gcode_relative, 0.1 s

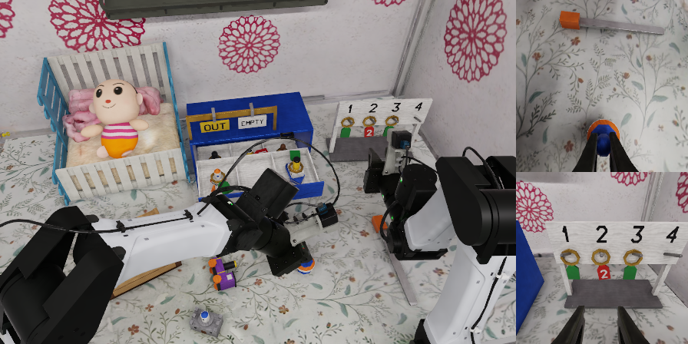R 426 -366 114, 99 -12 -10, -12 -99 1, 33. L 239 -154 67, 4 -63 -78, -100 -9 2, 13. Camera -119 2 745, 65 -12 -76, -18 -98 0

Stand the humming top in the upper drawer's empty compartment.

T1 G91 G1 X0.0 Y0.0 Z0.0 A0.0 B0.0 C0.0 S34.2
T2 G91 G1 X6.5 Y3.9 Z20.7 A-0.3 B0.2 C1.9 S0.0
